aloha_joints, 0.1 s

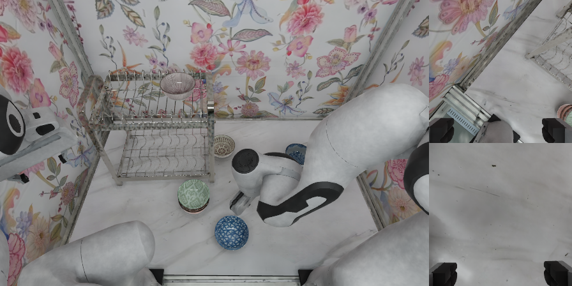R joints 28 -3 13 -162 -38 152 76, 275 -89 116, 18 -24 -95, 67 -68 30, 76. L joints 25 -58 11 -157 9 99 34, 201 470 386, 0 0 -100, 64 -77 0, 78. Camera -129 54 880, 64 0 -77, 0 -100 0
[0.430, -1.020, 0.196, -2.738, 0.165, 1.725, 0.596, 1.00, 0.487, -0.058, 0.223, -2.825, -0.667, 2.657, 1.333, 0.97]

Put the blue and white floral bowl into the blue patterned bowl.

[0.430, -1.020, 0.196, -2.738, 0.165, 1.725, 0.596, 1.00, 0.418, -0.089, 0.171, -2.846, -0.779, 2.694, 1.305, 1.00]
